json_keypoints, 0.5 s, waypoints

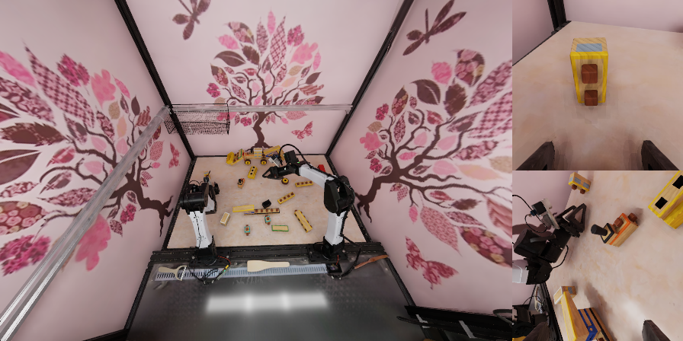R 403 -12 162, 7 86 -50, 41 -48 -77, 68. L 448 383 22, 91 28 -32, 29 -96 -1, 64. Camera -140 80 871, 64 -3 -77, -4 -100 0
{"right": {"points": [394.8, -115.1, 222.4, 385.5, 9.6, 196.3, 421.4, -32.7, 128.5]}, "left": {"points": [339.5, 349.7, 60.7, 460.3, 342.6, 21.8, 436.2, 422.9, 22.4]}}

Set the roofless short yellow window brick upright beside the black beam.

{"right": {"points": [394.7, -115.0, 222.6, 385.5, 9.6, 196.1, 421.4, -32.7, 128.6]}, "left": {"points": [347.7, 354.9, 74.4, 471.1, 350.8, 44.2, 445.2, 430.7, 44.1]}}
